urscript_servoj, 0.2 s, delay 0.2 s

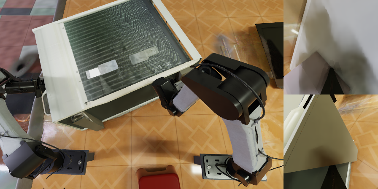R joints 41 136 46 39 49 84, 375 -146 251, 81 -28 -51, -57 -59 -57, 0. L joints 47 174 126 -77 52 7, 360 500 191, 33 -80 -50, 70 -15 70, 0. Camera 54 0 887, 36 2 -93, 3 -100 -1
servoj([0.7239, 2.3655, 0.8059, 0.6789, 0.8519, 1.4659]) # right
rq_move(255) # right
servoj([0.8176, 3.0435, 2.1956, -1.3519, 0.9110, 0.1139]) # left
rq_move(255) # left

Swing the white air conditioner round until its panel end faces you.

servoj([0.7080, 2.3548, 0.7865, 0.7020, 0.8306, 1.4427]) # right
servoj([0.8124, 3.0457, 2.1836, -1.3340, 0.9195, 0.1086]) # left
